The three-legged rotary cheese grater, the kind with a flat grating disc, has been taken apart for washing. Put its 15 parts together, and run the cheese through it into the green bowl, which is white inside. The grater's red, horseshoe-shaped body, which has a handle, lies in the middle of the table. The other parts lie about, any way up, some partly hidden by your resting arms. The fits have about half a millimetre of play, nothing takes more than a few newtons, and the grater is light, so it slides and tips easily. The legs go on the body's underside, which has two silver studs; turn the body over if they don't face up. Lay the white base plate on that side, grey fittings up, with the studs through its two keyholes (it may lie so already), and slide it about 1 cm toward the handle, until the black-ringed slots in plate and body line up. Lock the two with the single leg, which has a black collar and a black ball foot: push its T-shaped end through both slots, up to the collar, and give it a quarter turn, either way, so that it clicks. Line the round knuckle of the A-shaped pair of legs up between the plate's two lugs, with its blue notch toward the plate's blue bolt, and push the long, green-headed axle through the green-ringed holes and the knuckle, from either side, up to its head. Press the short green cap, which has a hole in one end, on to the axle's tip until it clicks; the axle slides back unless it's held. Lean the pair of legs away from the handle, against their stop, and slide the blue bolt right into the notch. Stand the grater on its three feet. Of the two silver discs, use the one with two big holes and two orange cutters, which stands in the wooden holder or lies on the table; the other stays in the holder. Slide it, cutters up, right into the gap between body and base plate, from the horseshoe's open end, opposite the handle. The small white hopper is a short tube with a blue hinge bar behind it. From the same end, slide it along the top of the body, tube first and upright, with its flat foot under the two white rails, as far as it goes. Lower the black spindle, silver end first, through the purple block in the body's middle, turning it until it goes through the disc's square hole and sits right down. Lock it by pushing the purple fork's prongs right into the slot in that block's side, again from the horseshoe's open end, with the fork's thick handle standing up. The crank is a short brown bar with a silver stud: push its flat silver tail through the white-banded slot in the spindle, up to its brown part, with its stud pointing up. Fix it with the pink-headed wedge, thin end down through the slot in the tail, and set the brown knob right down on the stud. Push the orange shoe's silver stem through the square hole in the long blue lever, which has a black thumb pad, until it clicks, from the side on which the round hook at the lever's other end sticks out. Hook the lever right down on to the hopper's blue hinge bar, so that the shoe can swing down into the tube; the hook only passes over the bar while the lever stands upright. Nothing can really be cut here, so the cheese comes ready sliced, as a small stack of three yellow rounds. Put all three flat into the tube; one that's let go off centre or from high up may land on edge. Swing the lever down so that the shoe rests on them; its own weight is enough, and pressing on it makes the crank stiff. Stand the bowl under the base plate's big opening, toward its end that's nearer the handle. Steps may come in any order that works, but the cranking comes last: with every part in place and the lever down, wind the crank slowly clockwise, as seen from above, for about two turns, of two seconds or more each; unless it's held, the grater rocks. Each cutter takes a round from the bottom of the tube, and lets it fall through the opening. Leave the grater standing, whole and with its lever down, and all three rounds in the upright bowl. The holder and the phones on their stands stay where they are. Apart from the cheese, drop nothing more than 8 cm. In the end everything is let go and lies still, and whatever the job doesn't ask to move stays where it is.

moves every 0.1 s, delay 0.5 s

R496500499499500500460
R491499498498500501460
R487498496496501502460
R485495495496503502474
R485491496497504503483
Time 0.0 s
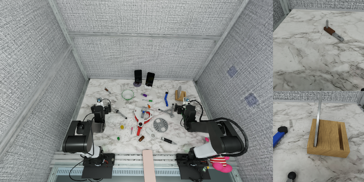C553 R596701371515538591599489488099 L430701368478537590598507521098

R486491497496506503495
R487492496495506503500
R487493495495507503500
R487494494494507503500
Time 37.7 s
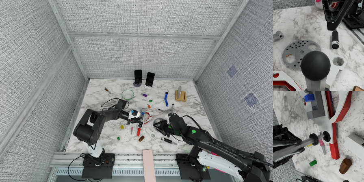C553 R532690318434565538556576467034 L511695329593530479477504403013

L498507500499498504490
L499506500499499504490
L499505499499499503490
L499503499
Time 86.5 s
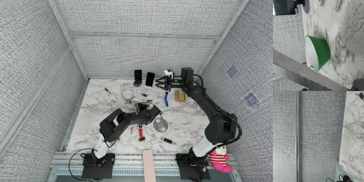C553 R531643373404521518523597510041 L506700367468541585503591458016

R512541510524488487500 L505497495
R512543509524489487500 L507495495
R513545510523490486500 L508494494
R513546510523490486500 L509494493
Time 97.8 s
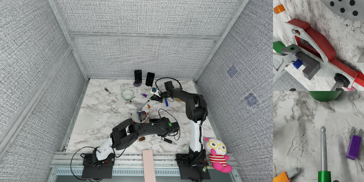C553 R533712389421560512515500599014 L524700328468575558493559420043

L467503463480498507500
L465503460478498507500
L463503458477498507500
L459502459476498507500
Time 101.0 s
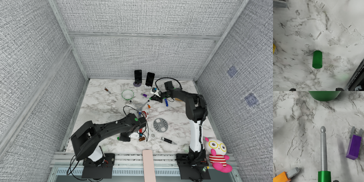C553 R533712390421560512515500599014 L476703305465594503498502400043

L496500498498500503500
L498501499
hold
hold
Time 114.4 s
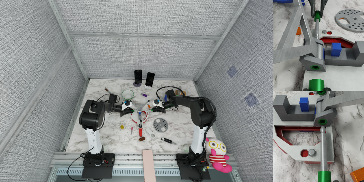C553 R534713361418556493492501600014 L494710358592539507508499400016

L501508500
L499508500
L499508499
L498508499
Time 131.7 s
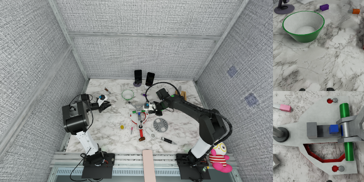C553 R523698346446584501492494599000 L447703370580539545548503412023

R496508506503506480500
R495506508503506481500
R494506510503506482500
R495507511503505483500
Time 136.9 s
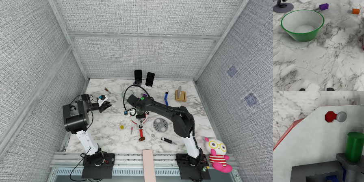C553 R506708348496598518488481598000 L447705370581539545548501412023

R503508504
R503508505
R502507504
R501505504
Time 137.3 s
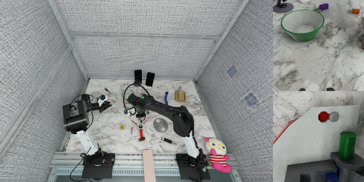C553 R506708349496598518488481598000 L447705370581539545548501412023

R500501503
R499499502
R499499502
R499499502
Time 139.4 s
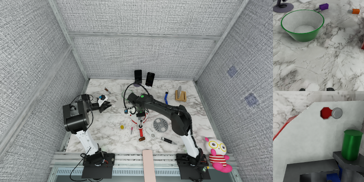C553 R507708350498599516488484598000 L447705370581539545548501412023

R508469475489494522500
R508467475489494525500
R508463475489494527500
R506461474489493528500
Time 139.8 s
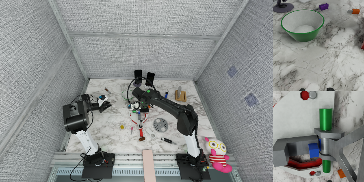C553 R513697354490598517491482598000 L447705370581539545548501412023

R504461472489492529500
R504462471488492529500
R499472473490492522500
R494481477493493515500
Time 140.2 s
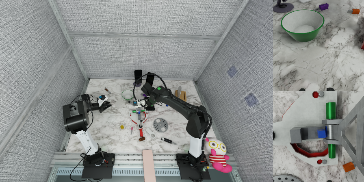C553 R519689352471595508493490599000 L447705370581539545548501412023

R492490477494494509500
R493494479494495506500
R494494480495496505500
R495494481495496504500
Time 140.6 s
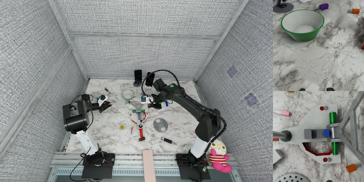C553 R523679350449586500493495600000 L447705370581539545548501412023

R497495484496497503500
R498495488497498502500
R499498492
R499500496
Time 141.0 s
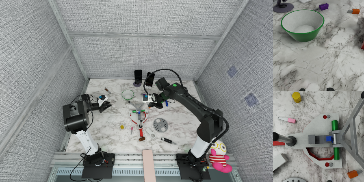C553 R522678349445583497490497599000 L447705370581539545548501412023

hold
hold
hold
hold
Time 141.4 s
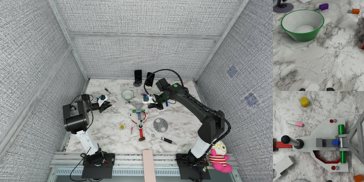C553 R521676345443582493488500599000 L447705370581539545548501412023

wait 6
R497506500500500500540
R493511499500500500540
R491517499500500500528
R490521500
R490521503
R490522505
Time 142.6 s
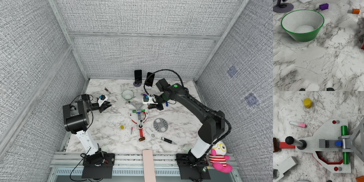C553 R521676344443582492488501599014 L447705370581539545548501412023

R490522507
R490524507
R490526507
R490527507
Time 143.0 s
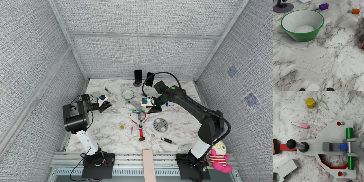C553 R519681342443582490486502599042 L447705370581539545548501412023

R490526507
R490526508
R490526508
R490526507
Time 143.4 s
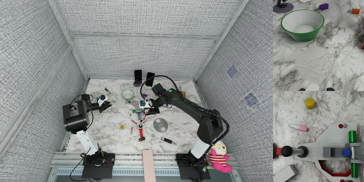C553 R516687341442581490485501599042 L447705370581539545548501412023

R491526507
R491526507
R491526507
R491525507
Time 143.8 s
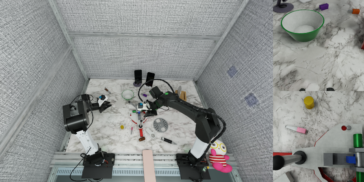C553 R512693341442581490485502599042 L447705370581539545548501412023

R492523507
R494520507
R495517507
R496516506
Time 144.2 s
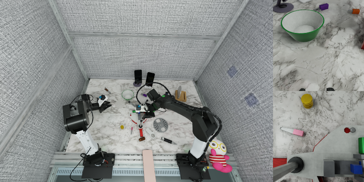C553 R510699341442581490485502599042 L447705370581539545548501412023

R496516505
R497517504
R497517504
R499514505
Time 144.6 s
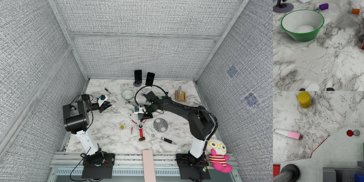C553 R507704341442581490485501599042 L447705370581539545548501412023

R500511505
R501509505
R501509504
R502509504
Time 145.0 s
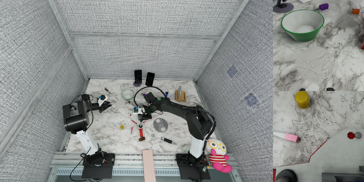C553 R506707341442581490485501599042 L447705370581539545548501412023

R502508503
R501505503
R500502502
hold
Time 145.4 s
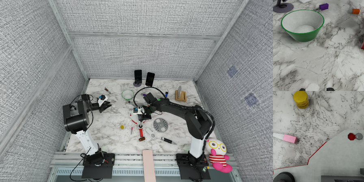C553 R505707341442581491486501599042 L447705370581539545548501412023

hold
hold
hold
R500500500499499501460
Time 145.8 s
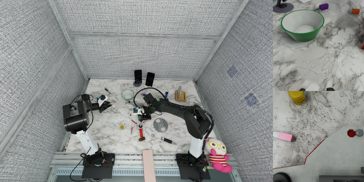C553 R506710342443582492487501599042 L447705370581539545548501412023

R500500500499499501460
R500499499500499501480
R499499498500499501485
R499500498499499501485
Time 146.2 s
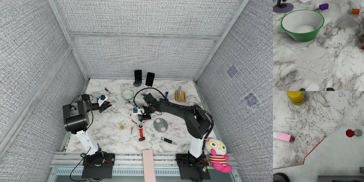C553 R506709342443582493488500599042 L447705370581539545548501412023

R500500499499499501485
hold
R499499498
R499500498
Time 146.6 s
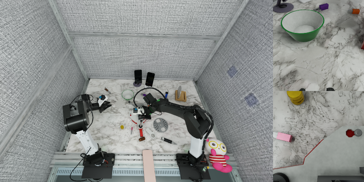C553 R506710342443582492487500599016 L447705370581539545548501412023

R499500498
R499500498
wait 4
R500493499 L504496496503501501525
R501487500500501500490 L509492492506502502525
R501478501 L515485485511503504514
R500469502 L518476481516503505500
R496464506 L519466480522503507500
R492461511502502501490 L519464480526503508500
R489460518501504504490 L520464479527503508500
R487462521499506505490 L520466479527503508500
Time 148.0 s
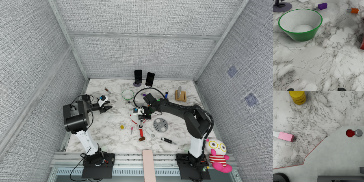C553 R506709341443582491486501599016 L450705368581539544547501412047

R490468518499506505490 L513474488520502506500
R493470516494510506490 L512474488520501507500
R494469514490512506490 L514475486521501507500
R494469513492511506490 L512481486517500506500
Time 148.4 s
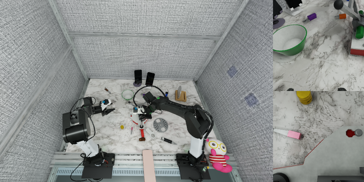C553 R506705341446583487486506599016 L457696359581535547542522412047

R492467514490512507490 L513476486519500507500
R492466512488513508490 L513475486521499507500
R492468511491511508490 L510481488517499506500
R493467511489512508490 L511478487519499506500
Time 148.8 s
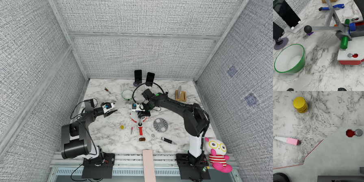C553 R505703343445582483492516598016 L464688353581530550536542416047

R493466510487513507490 L512476487520498507500
R492467511490511507490 L511482488516498506500
R493466511488512508490 L511477487519498506500
R494466509486513508490 L512478487520498506500
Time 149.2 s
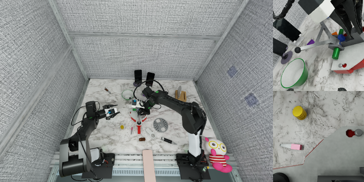C553 R504701345442579478503529596016 L470681346582525551529558424047

R494467508489511507490 L509485489516497505500
R494466509487512508490 L503489497512496504500
R493464509485513508490 L496497506506494503500
R492462510482515509490 L495500507504495502500
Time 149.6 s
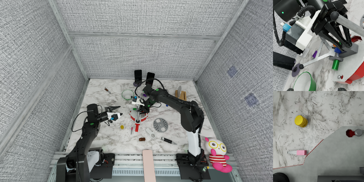C553 R503699346439575474512541590016 L475674340583521552523571434047

R493462510480516509490 L495500507504495502500
R493461509479516509490 L495499506504495501500
R493461508478516509490 L496498504504496501500
R492460508478516510490 L497497503503498501500
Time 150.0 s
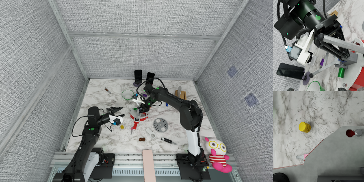C553 R503697347435570470521555581016 L479670336583518553520579442047

R492459508478516510490 L499496502
R492458509479516511490 L500497501
R492459510479516511490 L500497501
R493460509479516511490 L500497501
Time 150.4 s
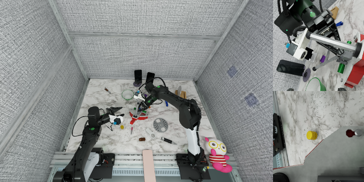C553 R502694350429562467532570563016 L478671337581519555520579443047

R494459508478516511490 L501497500
R494456508479516511490 L501497500
R493449509481515512490 L501497500
R493443509483515513490 L500497501
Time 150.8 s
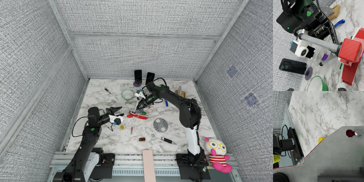C553 R501690351423553466539583540016 L477671337581519556520580444047

R494437509486514514490 L500497501
R494435509488513515490 L500498500
R495435510489512515490
R495438510491511514490
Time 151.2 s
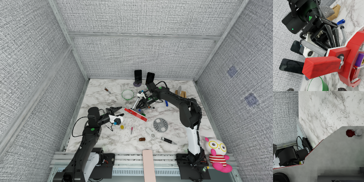C553 R500693353417546467546589509016 L477671337581519556520580444047

R495439510492510513490
R495439510493510513490
R496439509494510513490
R496438509494510513490
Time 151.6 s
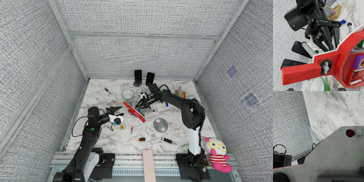C553 R499690354412538473543588483016 L477670338581518556520581445047

R495437509494510513490
R495435510494511513490
R495435509494511513490
R496437509499509512490
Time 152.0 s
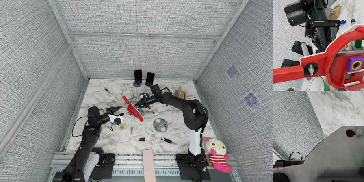C553 R498688356408533478539584462016 L477670338581518556520581445048

R496440508505506511490
R496443508510504510490
R497446506512503509490
R498448505514503509490
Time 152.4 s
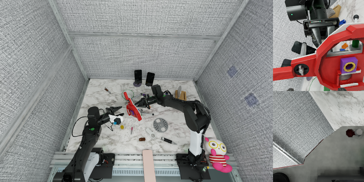C553 R498686356405527483532575442016 L478670338581518556520581445048

R498449505514502509490
R498452505515502508490
R498462505513502506490
R498475505509501504490
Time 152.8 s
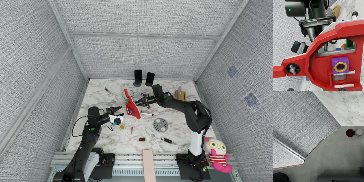C553 R497683357404524485528571435016 L478670337581518556520581444048

R498488505506501502490
R498496505503502501490
R498499504
R499500504
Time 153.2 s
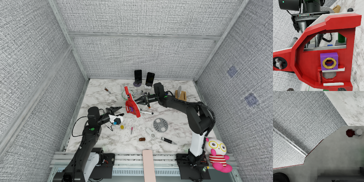C553 R497674357403520487523577440016 L478670337581518556520581444048

R500501502
hold
hold
hold
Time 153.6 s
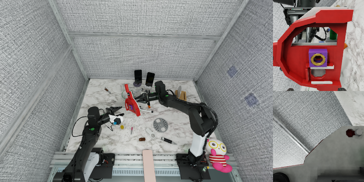C553 R497670358402518489521580443016 L478670337581518556520581444048

hold
L507501506
L514503511
L519503517
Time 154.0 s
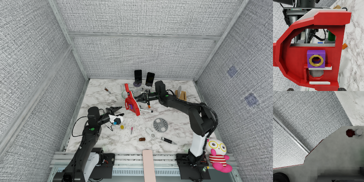C553 R497670359402518490520580444016 L478670338581519556520581444048

L519501520501497499500
L514496521503496498500
L511489520505495497500
L509488519505495498500
L509489516505496498500
L506490513504496498500
L504491512504496498500
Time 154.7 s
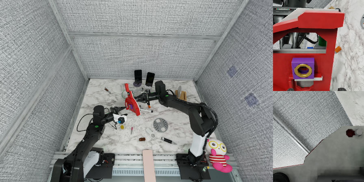C553 R497670359402518490520580444016 L485675340583522551517578440048

L505492511503496498500
L506492511503497498500
L507492512503497498500
L506492511503497498500
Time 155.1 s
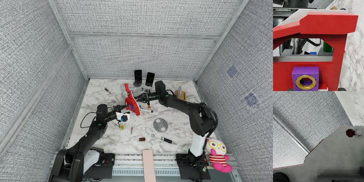C553 R497670359402518490520580444016 L488675344582521553518579441048

L505492509503497498500
R498501497 L503491507503498498500
R498501496 L503491506502498498500
R498501496 L502491505502499498500
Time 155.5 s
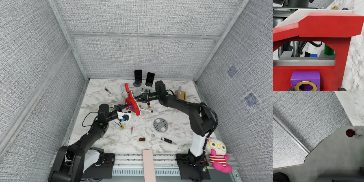C553 R497670359402518491520580444016 L489675345582520554518579442048

R498501496 L502491505502499498500
R497501496 L502492505503499498500
R497501496 L502492504503499499500
R497501495 L502492503503499499500
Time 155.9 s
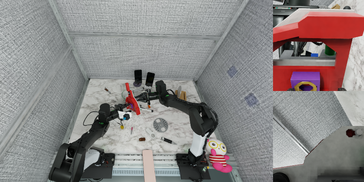C553 R498670360402518492520580444016 L490675346581520555519579442048

R497501494499497500490 L501492502503500499500
R497501494499497500490 L501493502503500499500
R497501494499497500490 L501494501
L499503499
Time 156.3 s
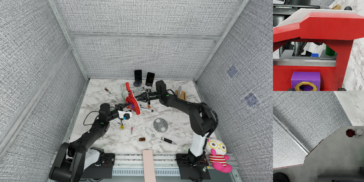C553 R498670361402518493519581444016 L490675347581520555520579442048

R503502502 L498505499
R503502502 L498505499
R503502502 L498505499
R503502502 L498505499
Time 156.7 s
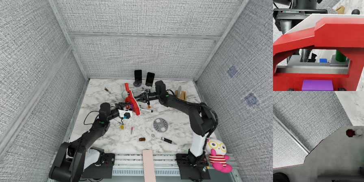C553 R496670359402518490520581444016 L491672348581517556521581445048

R503502502 L498505499
R502501502 L498505499
R502501503 L498505499
R502500503 L499506498
R502500504 L499506498
R501499504 L499505498
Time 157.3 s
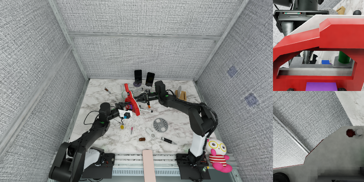C553 R496670359402518490520580444016 L491672348581517556521581445048

R501499504 L499505499
R500498504 L500504499
R500498504 L500504499
R500498503 L500503499
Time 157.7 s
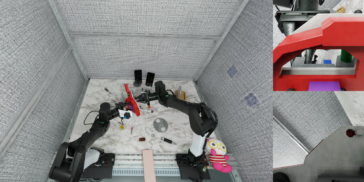C553 R497671358402518488521580443016 L491672348581517556521581445048

R500499503 L500503499
R500499502 L500502499
R500500502
R500500502
